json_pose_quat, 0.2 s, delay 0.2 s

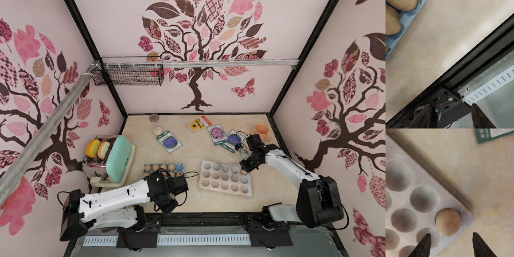R 260 -249 90, 22 6 -97, 56 -82 7, 49. L 54 165 120, -1 1 -100, -70 -71 0, 50. Camera -131 43 888, 64 0 -77, -1 -100 -1
{"right": {"position": [0.260, -0.249, 0.090], "rotation": [0.002, 0.948, 0.297, 0.113], "gripper": 0.049}, "left": {"position": [0.054, 0.165, 0.120], "rotation": [0.003, -0.925, 0.380, 0.006], "gripper": 0.050}}

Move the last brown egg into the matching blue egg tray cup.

{"right": {"position": [0.255, -0.249, 0.086], "rotation": [-0.006, 0.947, 0.300, 0.113]}, "left": {"rotation": [0.004, -0.925, 0.380, 0.005], "gripper": 0.049}}
